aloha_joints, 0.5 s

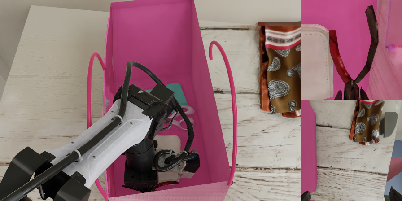R joints -13 78 99 -84 -6 -12, 281 -257 303, 47 4 -88, 10 -99 1, 92. L joints -37 108 73 -72 18 59, 203 49 50, -38 -11 -92, -92 -1 38, 18. Camera 56 36 802, 42 1 -91, 2 -100 0
[-0.645, 1.885, 1.283, -1.259, 0.307, 1.027, 0.20, -0.223, 1.356, 1.734, -1.471, -0.101, -0.214, 1.00]

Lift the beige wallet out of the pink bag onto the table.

[-0.639, 1.925, 1.238, -1.238, 0.333, 1.028, 0.36, -0.223, 1.356, 1.734, -1.471, -0.101, -0.214, 1.00]
